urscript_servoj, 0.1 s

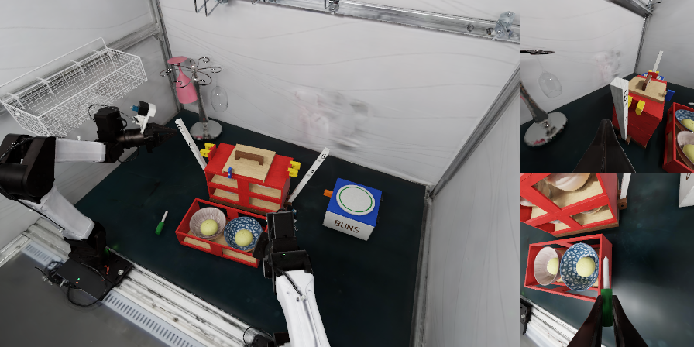R joints 31 54 34 -32 -5 28, 216 -155 121, 47 39 -79, 19 -92 -34, 15. L joints 18 85 41 31 62 11, 392 279 230, 71 -70 -9, -70 -71 1, 0. Camera -134 -299 817, 61 30 -73, 44 -90 0
servoj([0.5417, 0.9357, 0.5856, -0.5627, -0.0828, 0.4855]) # right
rq_move(213) # right
servoj([0.3184, 1.4807, 0.7157, 0.5436, 1.0793, 0.1892]) # left
rq_move(255) # left

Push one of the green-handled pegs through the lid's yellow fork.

servoj([0.6863, 1.0010, 0.6493, -0.4207, 0.0247, 0.6591]) # right
rq_move(255) # right
